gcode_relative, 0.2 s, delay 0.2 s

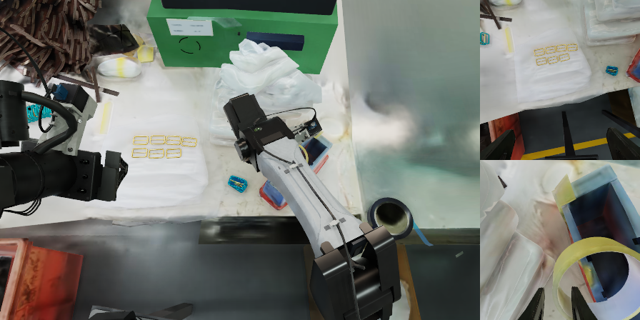R 451 -36 98, 47 -31 -83, -80 -54 -25, 28. L 271 266 309, 47 -2 -88, -2 -100 1, 91. Camera 133 12 743, 39 6 -92, 15 -99 0

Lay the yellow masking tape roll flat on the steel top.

T1 G91 G1 X0.5 Y-0.9 Z-0.1 A0.1 B0.0 C-0.2 S0.0
T2 G91 G1 X0.0 Y0.0 Z0.0 A0.0 B0.0 C0.0 S92.2
